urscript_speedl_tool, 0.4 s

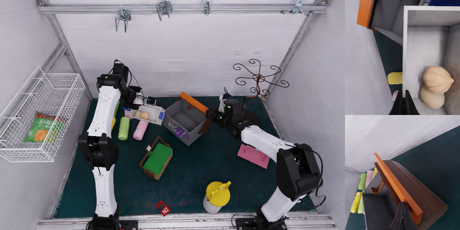R 178 689 613, -43 47 77, 78 62 6, 0. L -141 627 614, 44 82 37, -28 51 -81, 3. Camera 875, 0 76 65, 100 0 0

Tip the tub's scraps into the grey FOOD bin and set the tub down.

speedl(in_tool([0.000, 0.000, 0.000, 0.00, 0.00, 0.00]), a=5) # right
rq_move(255) # right
speedl(in_tool([0.039, -0.051, 0.012, 0.21, 0.05, 0.15]), a=5) # left
rq_move(255) # left
